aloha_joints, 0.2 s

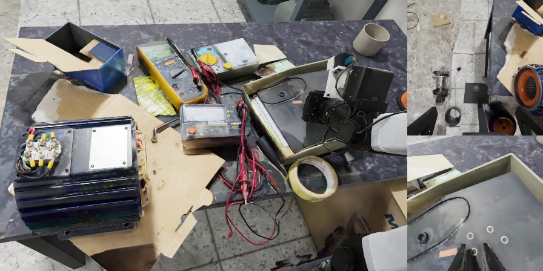R joints -19 90 30 21 -1 2, 364 -422 50, 74 -23 -63, -33 -94 -5, 20. L joints 12 77 97 -83 6 11, 278 342 303, 47 -1 -89, -1 -100 0, 95. Camera 37 7 555, 47 -24 -85, -26 -96 13
[0.218, 1.344, 1.701, -1.454, 0.111, 0.197, 1.00, -0.338, 1.568, 0.522, 0.366, -0.023, 0.038, 0.22]

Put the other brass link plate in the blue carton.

[0.218, 1.344, 1.701, -1.454, 0.111, 0.197, 1.00, -0.343, 1.576, 0.542, 0.364, -0.037, 0.039, 0.22]
